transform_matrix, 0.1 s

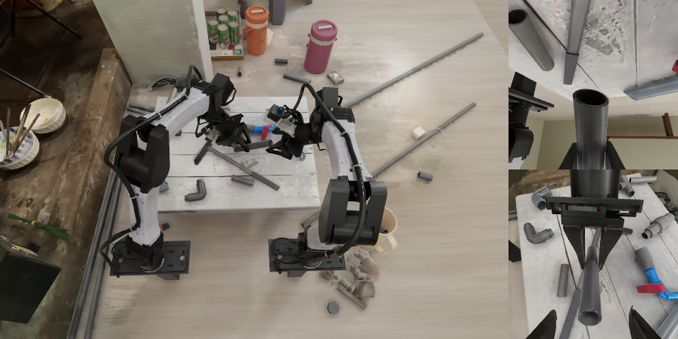R 291 -127 470, 26 73 -64, 94 -33 1, 61. L 316 -51 407, -22 -61 -76, 94 -33 0, 21. Camera -178 -49 1177, 47 -3 -88, -3 -100 2
right matrix: 0.206 0.943 0.260 0.291 0.602 -0.331 0.727 -0.127 0.772 0.007 -0.636 0.470; gripper: 0.061
left matrix: 0.256 0.942 -0.216 0.316 0.719 -0.335 -0.609 -0.051 -0.646 0.000 -0.763 0.407; gripper: 0.021

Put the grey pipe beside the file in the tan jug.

right matrix: 0.228 0.938 0.262 0.291 0.601 -0.347 0.720 -0.122 0.766 -0.006 -0.643 0.461; gripper: 0.046
left matrix: 0.255 0.942 -0.217 0.316 0.720 -0.335 -0.608 -0.051 -0.646 -0.001 -0.763 0.406; gripper: 0.008
